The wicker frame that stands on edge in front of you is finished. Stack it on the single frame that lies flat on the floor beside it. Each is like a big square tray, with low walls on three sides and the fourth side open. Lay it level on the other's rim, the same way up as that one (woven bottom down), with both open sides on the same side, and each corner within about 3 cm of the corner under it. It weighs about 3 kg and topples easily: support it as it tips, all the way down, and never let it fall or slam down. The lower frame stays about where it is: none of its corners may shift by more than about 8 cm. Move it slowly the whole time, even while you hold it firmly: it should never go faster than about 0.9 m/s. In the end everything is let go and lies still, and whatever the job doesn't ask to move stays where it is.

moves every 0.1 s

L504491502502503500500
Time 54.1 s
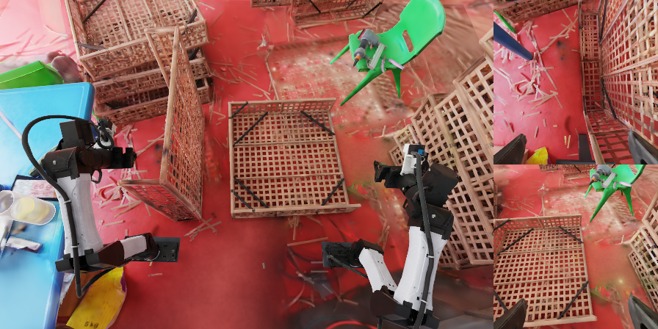C568 R621687328502556583600500497092 L398688333501589546600499500092

L509481505505507501500
L517462503511515503500
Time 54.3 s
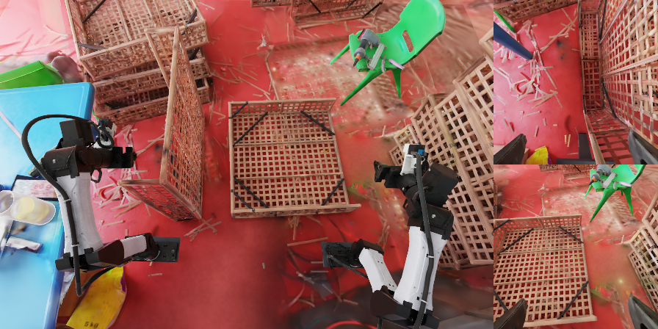C568 R621687328502556583600500497092 L399686334501589546600499498092

L526444501517524506500
L532438491520531509500
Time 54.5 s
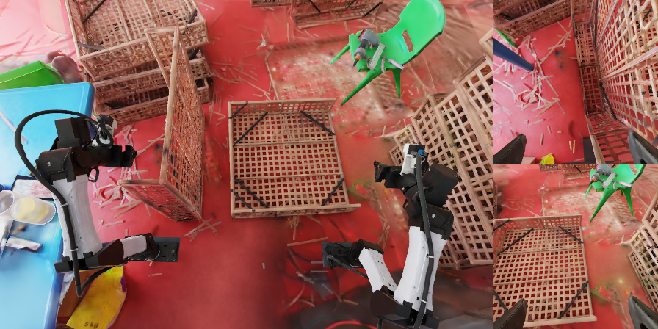C568 R621687328502556583600500497092 L402678334504585553599503488092

L535440484522536511500
L536447475523538512500
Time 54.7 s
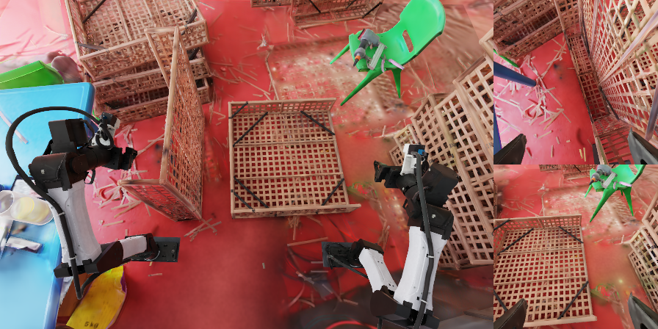C568 R621687328502556583600500497092 L405672332508582557597508476092

L537449468524539513500
L538455461524540514500
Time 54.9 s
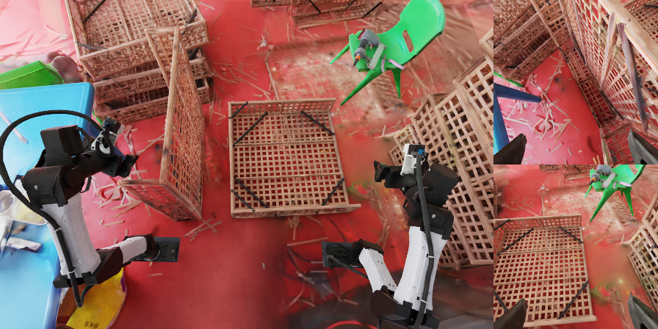C568 R621687328502556583600500497092 L412664327515574565588520457092

L538460459524541514500
L537469459524541514500
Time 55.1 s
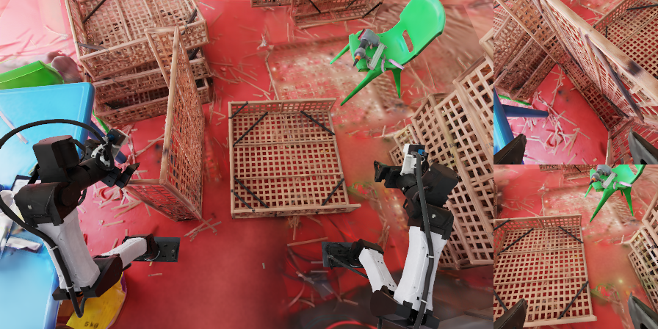C568 R621687328502556583600500497092 L415660322521570568580528447092

L537475459524541514500
L536486461522542515500
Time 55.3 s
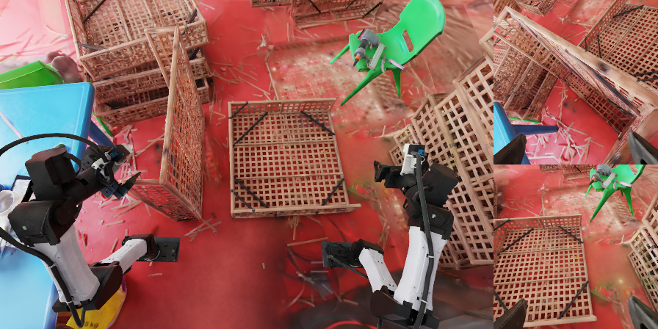C568 R621687328502556583600500497092 L421656314531562572563543435092

L534495465521542516500
L531504471520542518500
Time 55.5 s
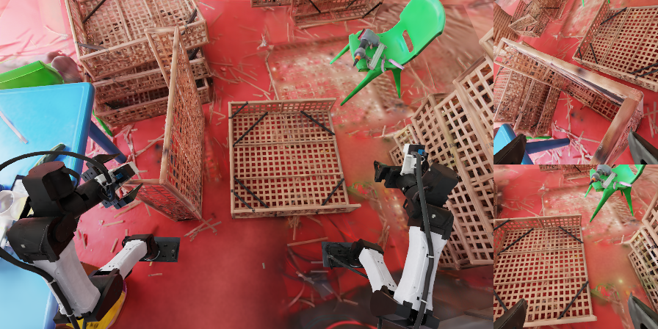C568 R621687328502556583600500497092 L425656308540559570547553429092

L529511476519542519500
L523511482518537517500
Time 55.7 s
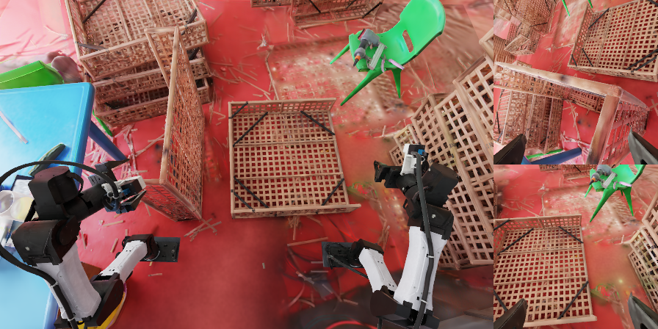C568 R621687328502556583600500497092 L428659305547559566528561426092

L519508486516532514500
L514502491513522508500
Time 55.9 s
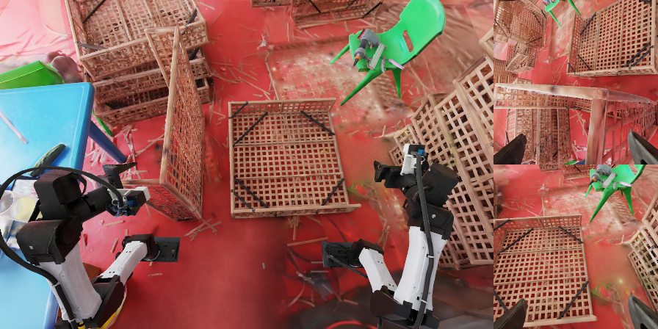C568 R621687328502556583600500497092 L430661303551559563515566426092

L509498494509514504500
L506495495506508501500
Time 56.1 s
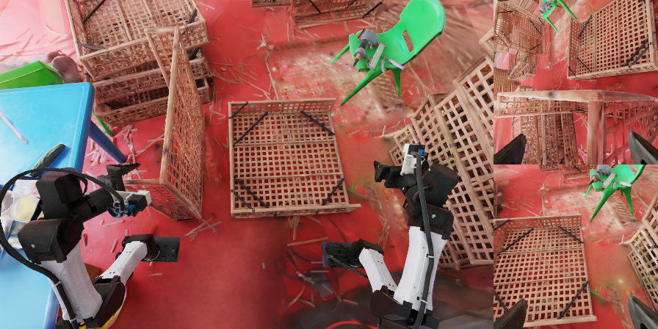C568 R621687328502556583600500497092 L431662303554558561507569428092

L505495495505505500500
L504495496503504499500
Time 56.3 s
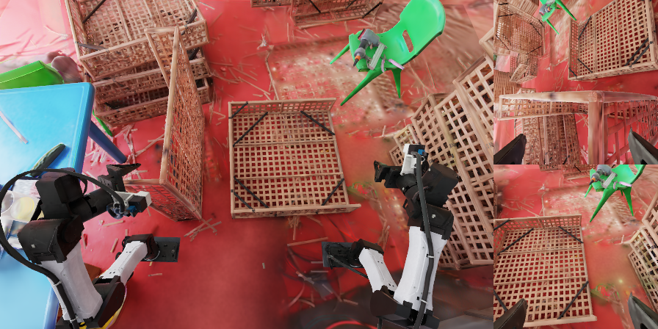C568 R621687328502556583600500497092 L432662303555558561505570429092

L504495496503503499500
L503496497502502499500
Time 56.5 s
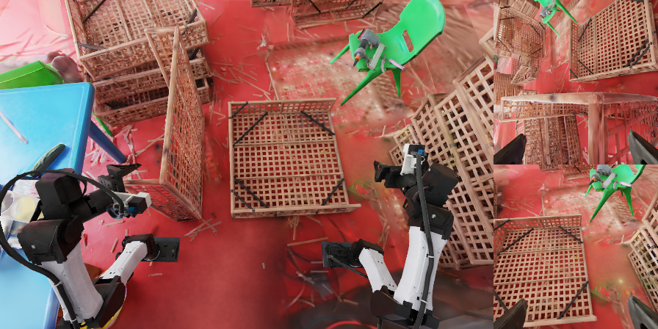C568 R621687328502556583600500497092 L432661303556557560504571430092

L502497497
L502497498
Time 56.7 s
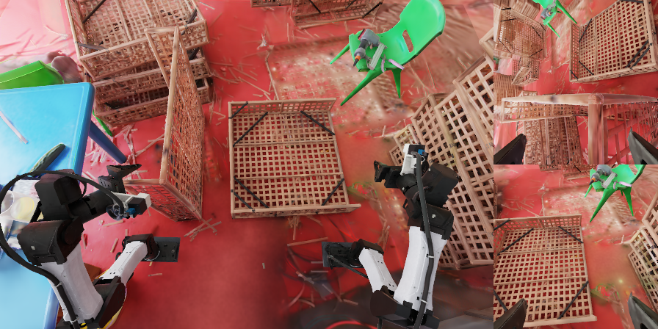C568 R621687328502556583600500497092 L432661302556557560504571430092

L501498499
hold
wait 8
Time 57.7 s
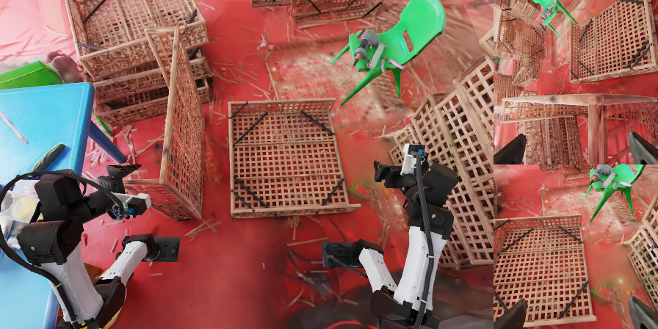C568 R621687328502556583600500497092 L432661302556556561504571430092

hold
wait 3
L498512503498501499491
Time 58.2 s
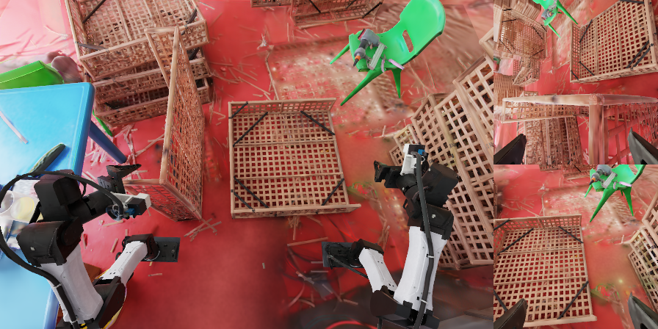C568 R621687328502556583600500497092 L432661302556556561504571430090

L496525505495502497492
L497537508491505495487
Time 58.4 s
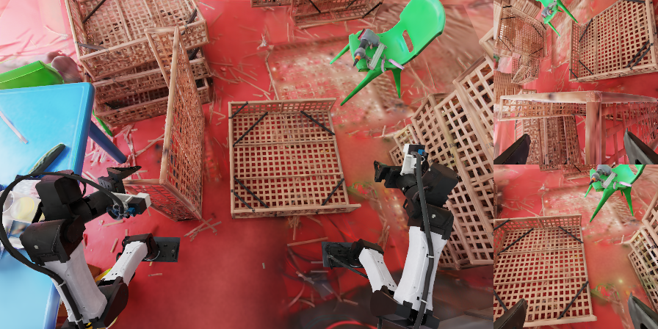C568 R621687328502556583600500497092 L431664303556557560506570428082

L500541510488508494491
L505533507489509493487
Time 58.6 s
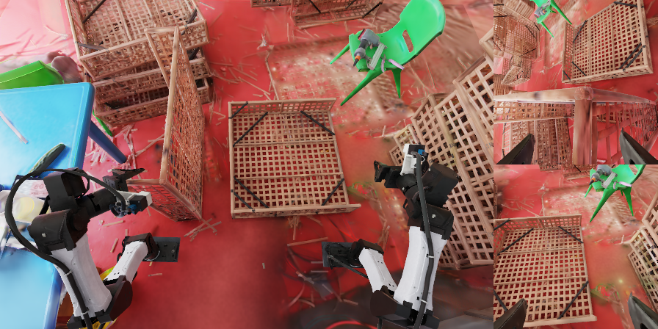C568 R621687328502556583600500497092 L431670304559559555506565424074

L507525507489508493491
L505516504492505495460
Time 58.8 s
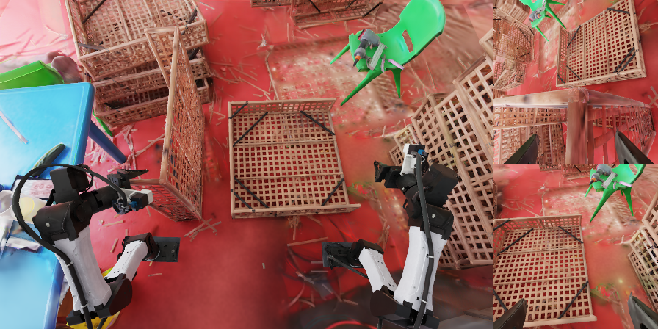C568 R621687328502556583600500497092 L432673306562559551505562422059

L503510502494504496460
L502508500496502497460
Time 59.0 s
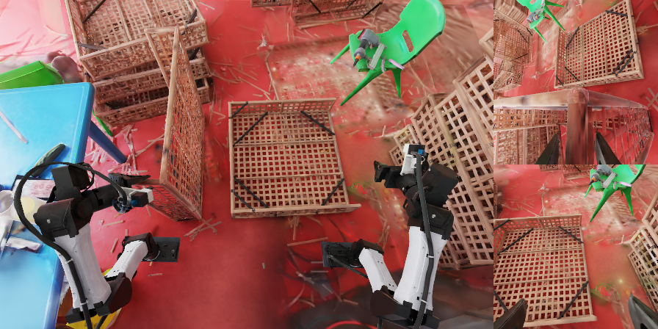C568 R621687328502556583600500497092 L432673306563560550504561421025

L502508500496502497469
L502508500496502498481
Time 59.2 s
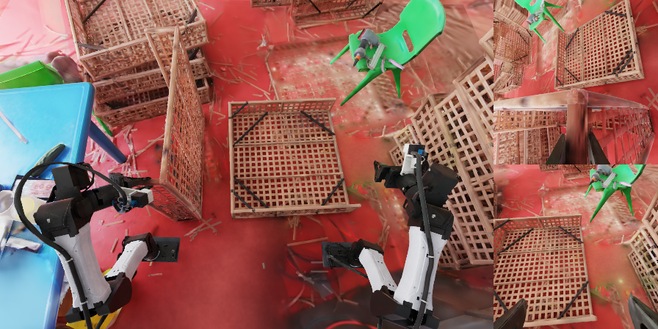C568 R621687328502556583600500497092 L432673306564559549503562421018

L502508500496501497482
L501508500496501497482
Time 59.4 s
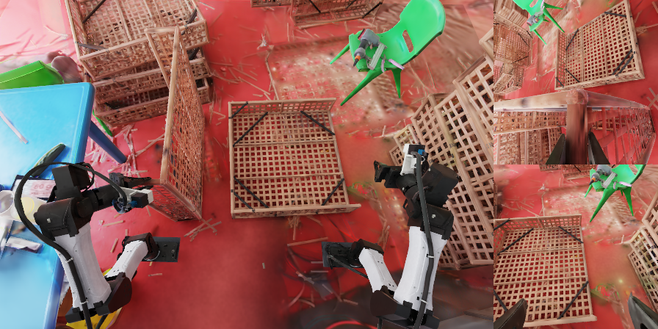C568 R621687328502556583600500497092 L432673306564559549503562422018

L501508500495500497482
L500508500495499498490
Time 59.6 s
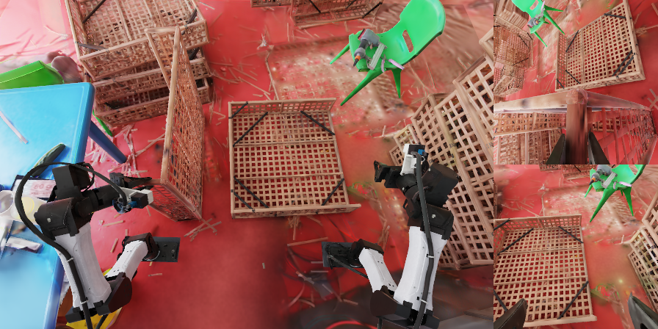C568 R621687328502556583600500497092 L433673306565558549502563422018

L499508501495499498490
L499508501495499498490
L500508500495499498490
L499508500495499498490
L499508500494499498490
L499508501495499498490
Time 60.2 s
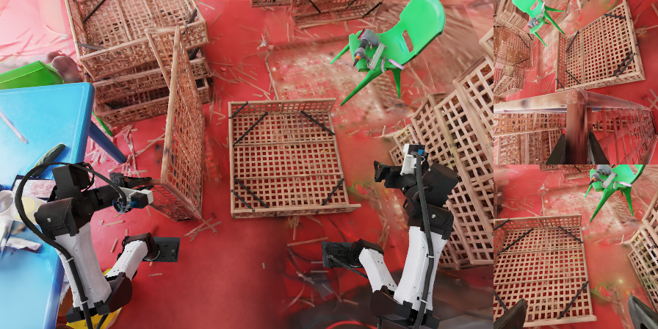C568 R621687328502556583600500497092 L433673306565558549502563422018

L499507502495499499490
R495501503500500501500 L505505503494499500490
R490502505499500502500 L511504505493499501490
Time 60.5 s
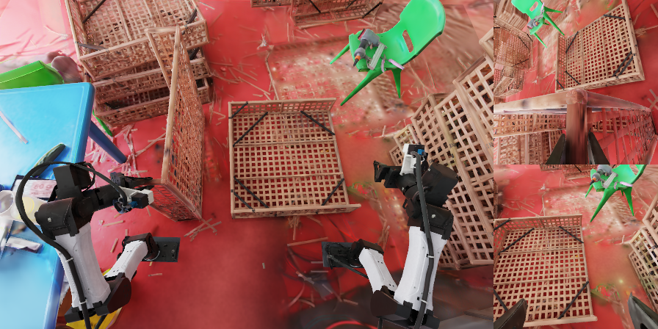C568 R620687328501556583600501499092 L434673306566558547501562422018

R481504510499500504500 L521502507490497502490
R477505514498502506500 L527500510488495504490
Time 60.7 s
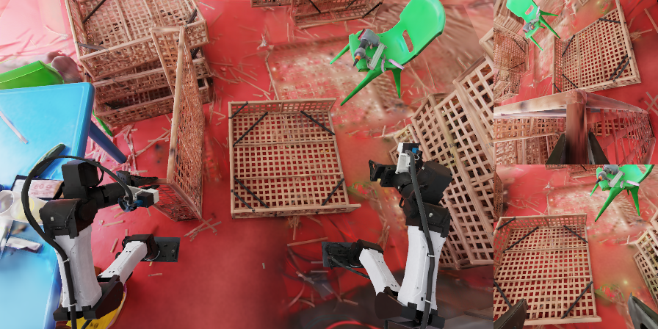C568 R615688330498557582600502501092 L439673306567560544498560420018

R468506519498503509500 L537499513483493507490
R463508523497505511500 L544498516480492510490
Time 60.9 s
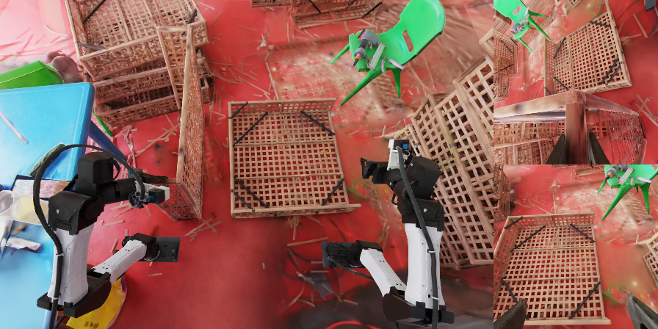C568 R611689332495558581600505503092 L444673306566564538494555417019

R459508526497506513500 L545498517482490512490
R458508527497507513500 L542497519487489513490
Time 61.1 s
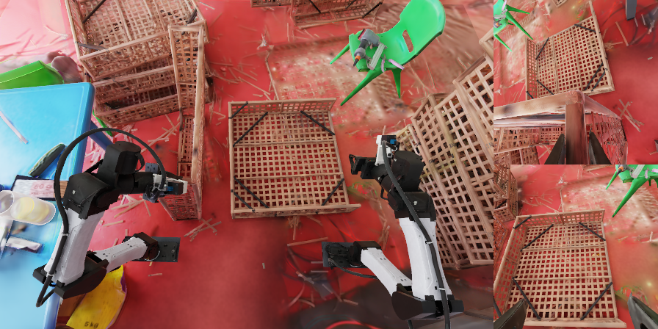C568 R600692337490560579599511504092 L457673306563574523489537408020

R457505528497508514500 L536497518496491514490
R455502528498508514500 L533498519503493514490
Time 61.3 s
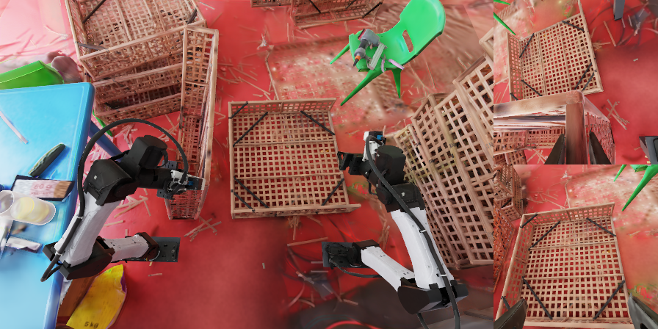C568 R592696341487563576598517503092 L466675305557581514484528405019

R455497530499508515500 L529500517508494514490
R453492531501507515500 L528499518512495512490
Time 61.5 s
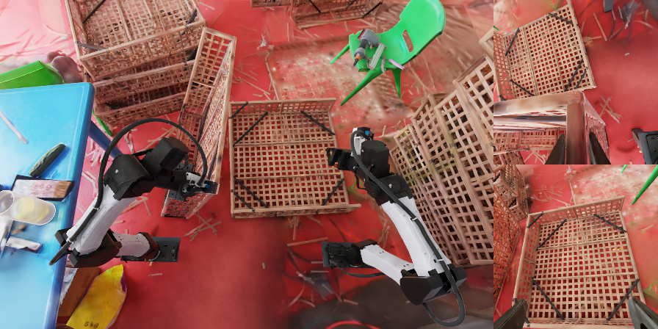C568 R583698345484564575597523501092 L472679303550586509478522405019

R452492531501507515500 L527499518514495510490
R451493531500506515500 L527500518516495509490
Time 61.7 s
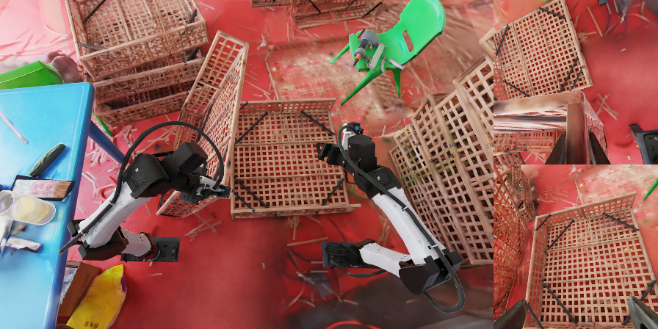C568 R577699348481564574596527500092 L477682302545589507475520405019

R450494531499506515500 L528503516517496509490
R449494532500505516500 L530507514518497509490
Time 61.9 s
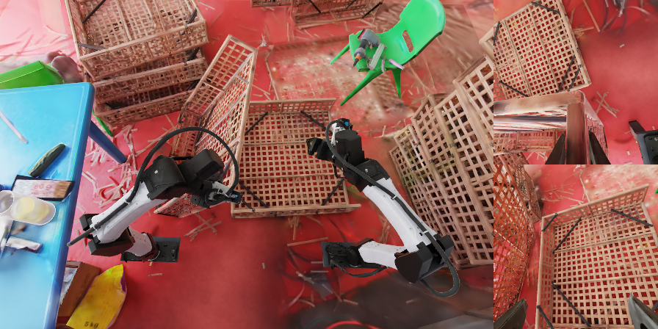C568 R566701354477565573594535498092 L485687299537593507470519406019

R449493531500505516500 L532511514519497508490
R450494529499504515500 L534513515519497506490
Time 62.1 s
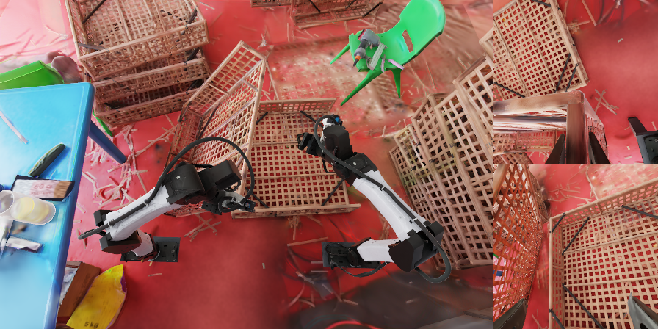C568 R558703359474565572591541496092 L491693296530595507467518407019

R452493528500504514500 L535515518520497504490
R454493527500503514500 L535517519521498504490
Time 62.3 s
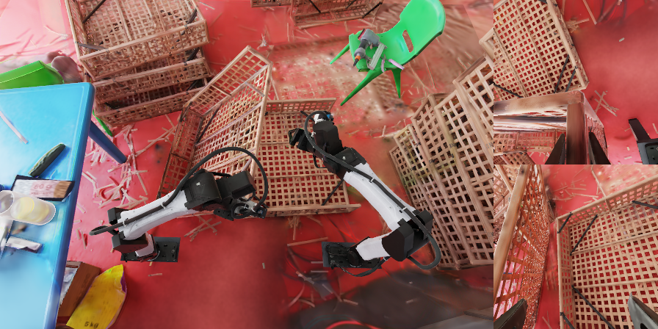C568 R552704362472565571589545495092 L496698294527596509466518408019

R459493523500503513500 L531514522520499504490
R463492520500502512500 L526512523519500505490
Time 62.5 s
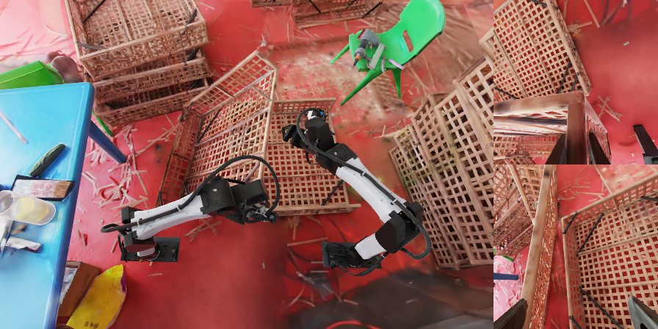C568 R546705366469564570587549493092 L504703293527596511465520408019

R468491516501502510500 L515504526518499506490
R472490514501501509500 L508498528518498505490
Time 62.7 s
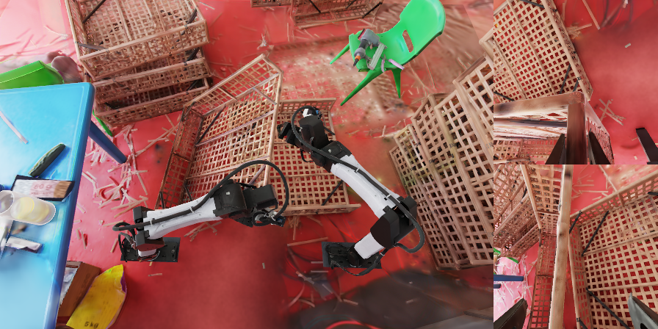C568 R541706368467564570585553491092 L511708291525596512463520409019

R480489509502500507500 L499490530517497504490
R487488506502500505500 L492485531517497503490
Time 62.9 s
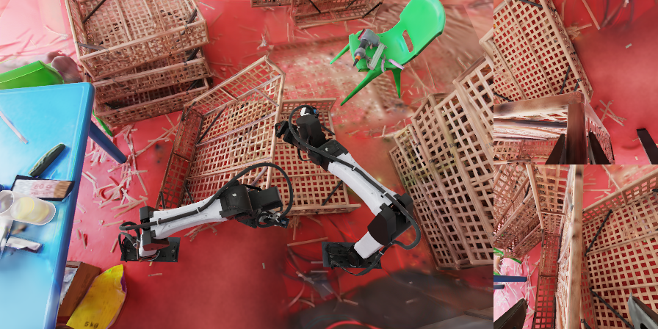C568 R540706369467563570584554491092 L513710291524596512463520409019

R490487504502500504500 L489481531517497502490
R490487504503500504500 L487480532517497502490
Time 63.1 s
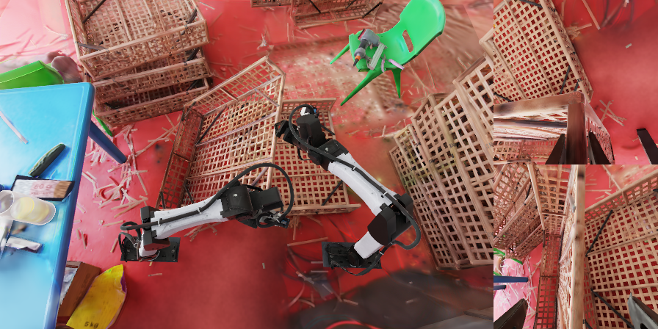C568 R539705370466563570583555491092 L513710291524596512463520409019

R491489504502500503500 L487480532517497502490
R491491503502499503500 L487480531517497502490
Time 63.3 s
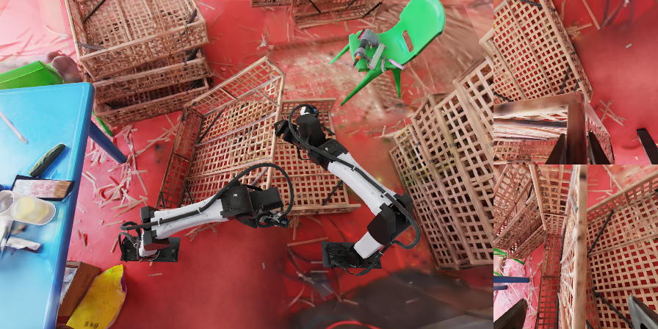C568 R538705370466562570582556491092 L513710291524596512463520409019

R493492503502499502500 L488480532517497502490
R496495501 L487480531517497502490
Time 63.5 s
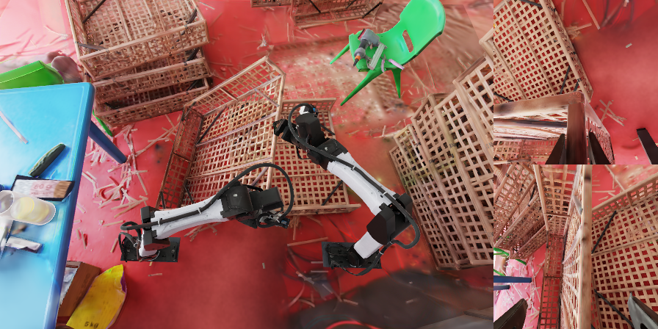C568 R538704370465561571582557492092 L513710291523596512463520410019

R497497501 L488480532517497501490
R498498501 L488479533517497501490
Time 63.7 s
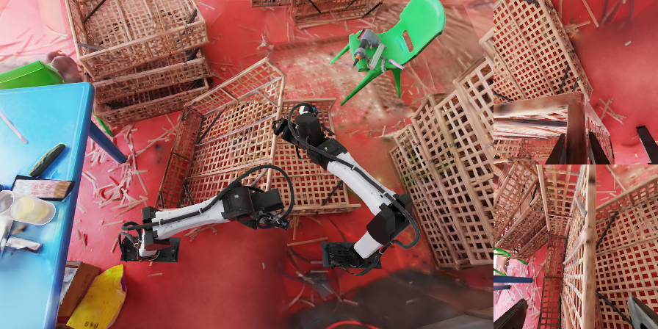C568 R537703370464561571582557492092 L513711290522597512462520410019

L489478534516496500490
L489478534516496500490
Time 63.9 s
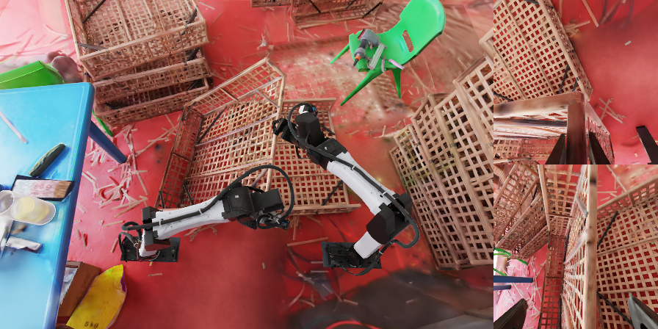C568 R537703370464561571582557492092 L513711290522597512461520410019

L489477534516496499490
L489476534516496499490
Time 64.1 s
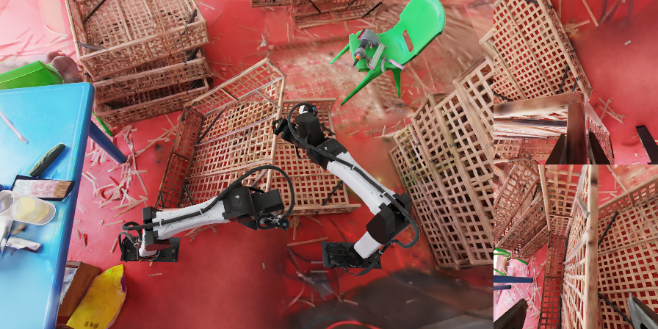C568 R537703370464561571582557492092 L513711290521597512461520410019

L489476535516496499490
L489476535516496499490
R496516505500501502492 L489476535516496499490
R491532509500503503492 L489476535516496499490
